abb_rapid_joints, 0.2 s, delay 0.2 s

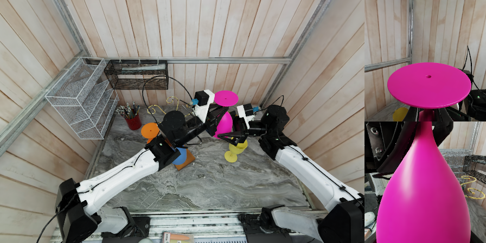R joints 11 74 55 17 -75 -1, 283 -89 357, 7 100 0, 100 -7 -2, 80. L joints -50 84 73 24 9 -6, 286 -79 460, 50 -84 23, -86 -50 7, 19. Camera -51 62 801, 63 -1 -77, -2 -100 0
T_ROB_R: MoveAbsJ [10.8,74.4,55.4,17.0,-75.1,-1.4], vmax, fine, tool0;
T_ROB_R: g_MoveTo 80.0;
T_ROB_L: MoveAbsJ [-49.9,83.9,73.1,23.7,8.7,-6.2], vmax, fine, tool0;
T_ROB_L: g_MoveTo 19.1;

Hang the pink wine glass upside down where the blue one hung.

T_ROB_R: MoveAbsJ [10.8,74.4,55.4,16.9,-75.1,-1.3], vmax, fine, tool0;
T_ROB_R: g_MoveTo 74.6;
T_ROB_L: MoveAbsJ [-50.3,83.8,73.0,24.3,7.7,-6.0], vmax, fine, tool0;
T_ROB_L: g_MoveTo 7.2;
